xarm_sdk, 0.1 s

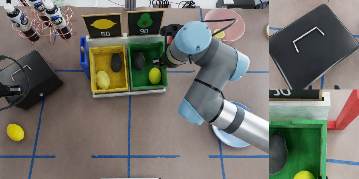R 559 -151 137, 24 3 -97, 8 -100 -2, 8. L 426 408 178, 25 2 -97, 9 -100 0, 41. Camera 229 -12 786, 33 -2 -95, -1 -100 2
right.set_servo_cartesian([559.3, -151.1, 136.6, -179.1, -14.1, 4.3])
right.set_gripper_position(73)
left.set_servo_cartesian([426.3, 408.0, 178.3, 179.9, -14.2, 4.9])
left.set_gripper_position(394)

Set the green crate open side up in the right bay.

right.set_servo_cartesian([560.4, -149.2, 126.1, -179.1, -14.4, 4.7])
right.set_gripper_position(0)
left.set_servo_cartesian([426.3, 407.8, 178.4, 179.9, -14.3, 4.9])
left.set_gripper_position(386)
